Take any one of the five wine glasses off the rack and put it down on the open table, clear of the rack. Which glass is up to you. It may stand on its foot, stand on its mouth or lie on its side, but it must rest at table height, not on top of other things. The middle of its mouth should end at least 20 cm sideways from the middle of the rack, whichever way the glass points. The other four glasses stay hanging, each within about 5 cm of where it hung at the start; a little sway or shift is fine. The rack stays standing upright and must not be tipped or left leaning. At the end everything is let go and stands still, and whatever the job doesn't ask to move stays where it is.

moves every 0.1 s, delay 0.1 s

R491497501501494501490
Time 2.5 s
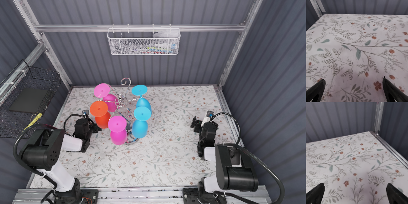C550 R571694379521530593596509475092 L401709386484548586599507514092

R482494503503489503490
R469487504505481504485
R460480504508475506490
R451470503511468507484
R443463501513463508489
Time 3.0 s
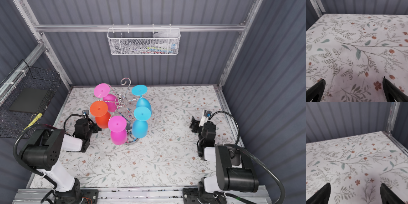C550 R561693380499529596599516496068 L401709386484548586599507514092

R439456500515460509484
R439451499516460509490
R441448497516459509485
R442450494515459509490
R443454491513459508489
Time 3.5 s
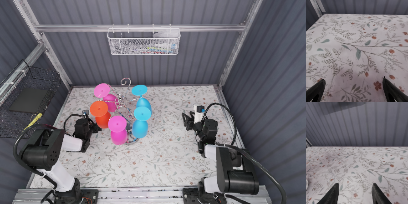C550 R543680381457514589589523539046 L401709386484548586599507514092

R444458488511459508494
R445459486510458507500
R446459484510458506500
R450462484509460505500
R453465483508462504500
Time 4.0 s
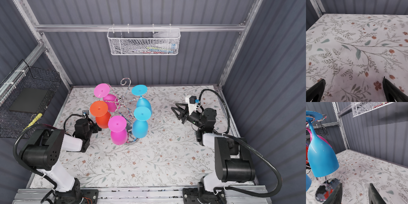C550 R524664381420497559558521579038 L401709386484548586599507514092

R459470485506466502500
R464474487505471501500
R471479489503477500500
R476484492502481500500
R483490496500487500500
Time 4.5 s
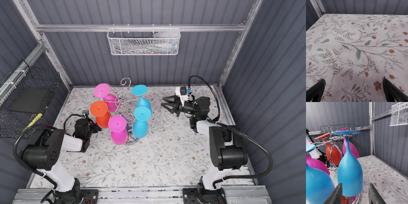C550 R509652378403490523522512597038 L401709386484548586599507514092

R488495500499491500500
R493499500498495500500
R496501500497497500500
R497502501497499500500
R498502501497500500500
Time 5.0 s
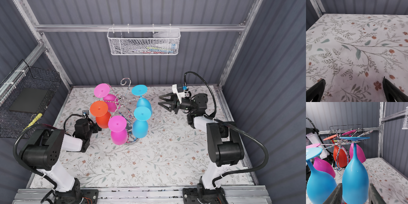C550 R505649377401490513512510599038 L401709386484548586599507514092

R498502502497500500500
R498502502497500500500
R498502502497500500500
R499502502
R499502503
R500502502
R500501502
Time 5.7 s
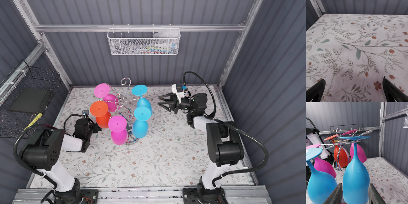C550 R505650377401490513512512599038 L401709386484548586599507514092

hold
hold
hold
R493497502500499500500
R485495503499497500500
R472491504499492501500
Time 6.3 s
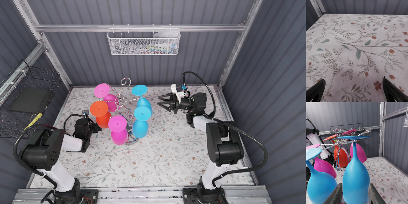C550 R503649377401491511510513599038 L401709386484548586599507514092

R464489505499489501500
R461491507499490501500
R462492506500493501500
R469493503500497500500
R474493502
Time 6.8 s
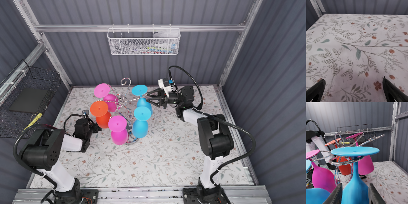C550 R489646379401490498497513599038 L401709386484548586599507514092

R483495502501501500491
R488496502502502501491
R495497502503502501500
R498499503503502501500
R500499503503502500500
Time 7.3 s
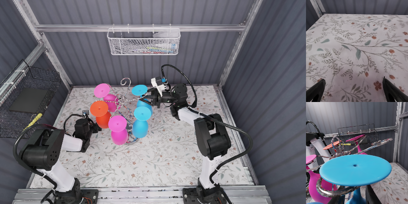C550 R482645379401490497495514599030 L401709386484548586599507514092

R501499502503502500500
R501498502503501501500
R501497501503501501500
R501497501503501501500
R501497501
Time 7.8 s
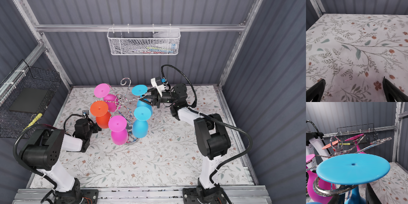C550 R482645379401490497496514599030 L401709386484548586599507514092

R501497501
R501497500
hold
hold
hold
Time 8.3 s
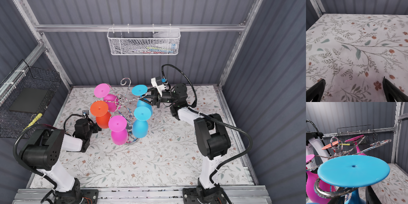C550 R482644379401489498496512599030 L401709386484548586599507514092

hold
hold
R500500500500500500470
R500500500500500500470
R500500500500500500485
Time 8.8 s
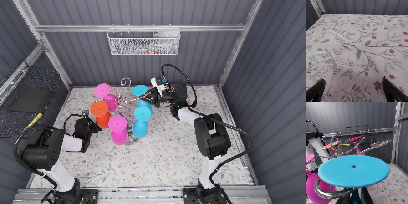C550 R482644379401489498496512599016 L401709386484548586599507514092

R500500500500500500485
R500500500500500500485
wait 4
R503495501502501500490
R506491503504502501490
R507489504505502501490
R509488506505503501490
R510491504505503501490
